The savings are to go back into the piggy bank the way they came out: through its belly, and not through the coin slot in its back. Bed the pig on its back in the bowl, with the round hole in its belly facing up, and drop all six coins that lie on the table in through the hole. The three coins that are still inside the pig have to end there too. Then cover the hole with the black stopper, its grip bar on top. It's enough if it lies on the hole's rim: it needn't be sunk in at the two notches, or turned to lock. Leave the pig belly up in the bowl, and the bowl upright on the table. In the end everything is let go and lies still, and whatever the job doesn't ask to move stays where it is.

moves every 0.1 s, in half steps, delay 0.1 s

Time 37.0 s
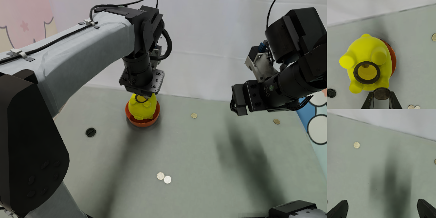C555 R554593316494593536599500516088 L482605334504599517596501471021

L483518518
L490504507
L496490505
L499488506504504499490
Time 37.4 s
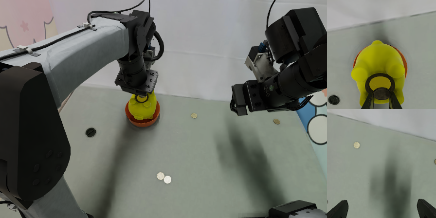C555 R554593316494593536599500516088 L479609336504598517596501472021

L499488506
L499488506
L499488506
L499488506
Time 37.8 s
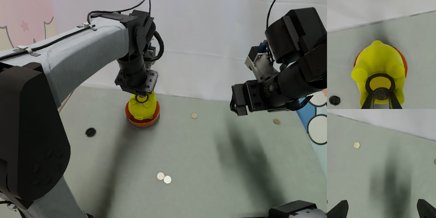C555 R554593316494593536599500516088 L478609336504598517596502471021

L501488504
L501488504
L501488504
L501488504
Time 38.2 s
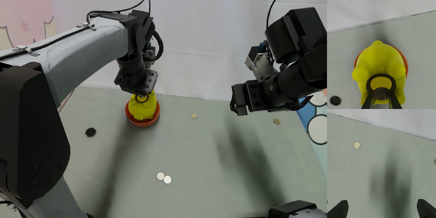C555 R554593316494593536599500516088 L478609337504598517595502470021

L501488504
L501488504
L501488504
L501490504
L502490503
L501492502
L501492502
L500494500
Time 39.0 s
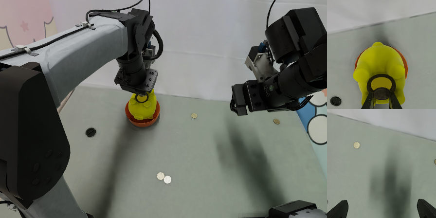C555 R554593316494593536599500516088 L478609337504598518595502470021

L500496500
hold
hold
hold
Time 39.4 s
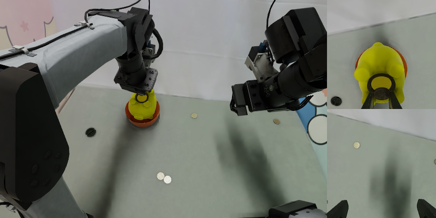C555 R554593316494593536599500516088 L478608337504598519595502470021

L500500500500500500519
L500500500500500500519
L500500500500500500513
hold
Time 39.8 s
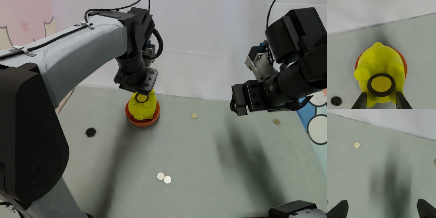C555 R554593316494593536599500516088 L478608337504598519595502470038

hold
hold
L520480500500502500500
L542462499500504500500
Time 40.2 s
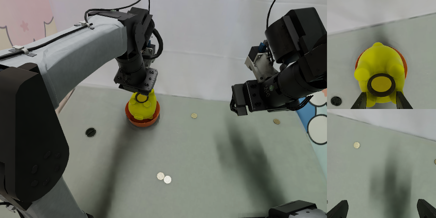C555 R554593316494593536599500516088 L478608337504598519595502470039

L586458501497518500500
L625474496492530503500
L650508497488538507500
L656540495483540510500
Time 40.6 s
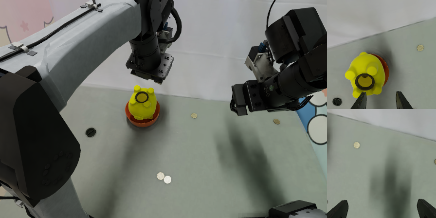C555 R554593316494593536599500516088 L492595339509597523592501460039

L648576494483542510500
L639598495486544511500
L597634492484544512500
L561660491484544512500
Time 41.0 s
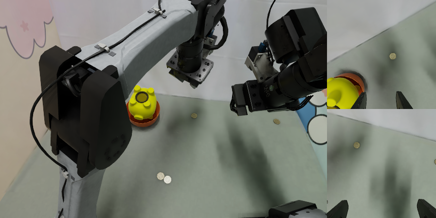C555 R554593316494593536599500516088 L515601341511598517580502440039

L526664485485542514500
L507666472480540517500
L497648470480532517500
L496630471481524514500
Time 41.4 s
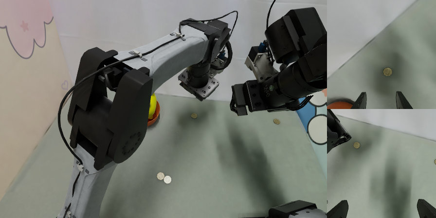C555 R554593316494593536599500516088 L522618344513598515568503427039

L494600472484516512500
L492578473484510512500
L492566473484506509500
L492564473484506509500
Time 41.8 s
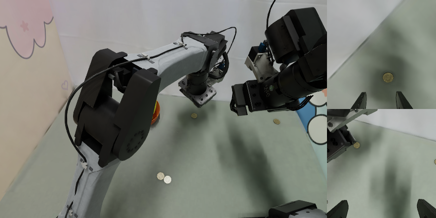C555 R554593316494593536599500516088 L522624345512598514563503422039

L492564473484504509500
L492564473486504511500
L493556478487502510500
L496534485492502506500
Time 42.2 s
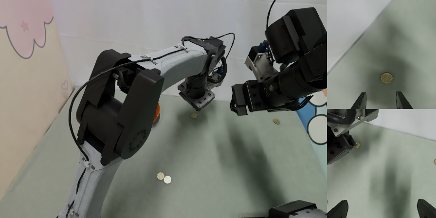C555 R554593316494593536599500516088 L521629343510599509562501421039

L500512493
L503498498
L503496498
L503496498
L502496499
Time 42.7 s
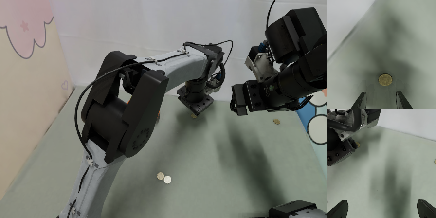C555 R554593316494593536599500516088 L520632342508599507561500421039

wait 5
L501496502
L506504501
L511514502
L510514500
L508522497
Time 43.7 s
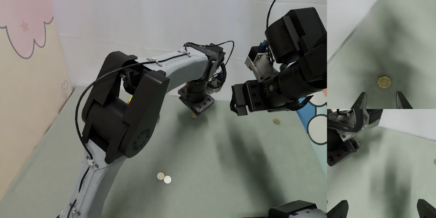C555 R554593316494593536599500516088 L522632342509599508561501421039

L503528498
L503532498
L500532497
L499534496495498504500
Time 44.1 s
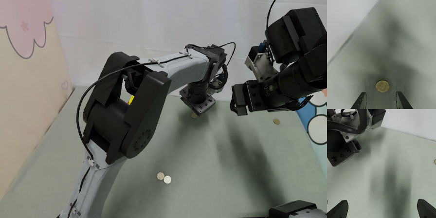C555 R554593316494593536599500516088 L523633342510599509560501420039

L499536496
L499536496
L499532496
L499526496
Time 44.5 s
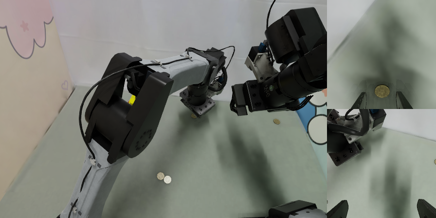C555 R554593316494593536599500516088 L523636342510599509560501420039

L498520497
L498518497
L498518497
L499518498
L499512498
